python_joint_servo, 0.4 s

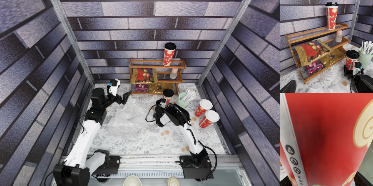R joints 35 142 61 81 69 -1, 467 -171 55, 83 -56 0, -56 -83 1, 84. L joints -8 61 58 -6 29 3, 340 168 371, 78 -61 -13, -62 -79 0, 95. Camera -125 69 899, 64 0 -77, 0 -100 0
right.servo_j([0.619, 2.475, 1.064, 1.416, 1.203, -0.009])
right.gripper.move(0.084)
left.servo_j([-0.145, 1.060, 1.016, -0.103, 0.513, 0.057])
left.gripper.move(0.095)

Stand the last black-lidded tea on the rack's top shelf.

right.servo_j([0.611, 2.479, 1.064, 1.439, 1.167, -0.008])
right.gripper.move(0.077)
